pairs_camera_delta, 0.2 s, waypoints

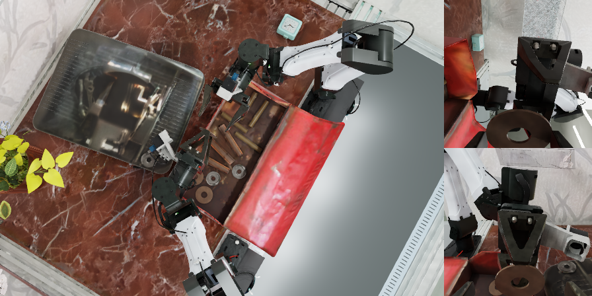R -18 -71 1075, -51 86 -9, -86 -50 6, 74. L -41 -29 1093, 51 -85 14, -6 -20 -98, 51. Camera 1292, 0 -11 -99

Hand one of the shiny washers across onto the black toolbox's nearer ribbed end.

R: position x=+0 y=+0 z=+0 | L: position x=+1 y=-3 z=-17 rotation rx=+4.1 ry=-2.3 rz=+0.8 grip=-11
